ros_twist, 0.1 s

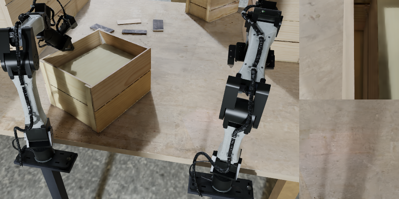R 276 -348 316, 47 1 -88, 0 -100 -1, 94. L 442 362 214, 60 -29 -74, -44 -90 0, 7. Camera -586 -181 855, 75 14 -64, 19 -98 0

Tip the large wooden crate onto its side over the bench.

right_twist: {linear: {x: 0.000, y: 0.000, z: 0.000}, angular: {x: 0.00, y: 0.00, z: 0.00}}
right_gripper: {position: 0.094}
left_twist: {linear: {x: -0.040, y: 0.085, z: -0.004}, angular: {x: 0.06, y: 0.02, z: 0.31}}
left_gripper: {position: 0.000}
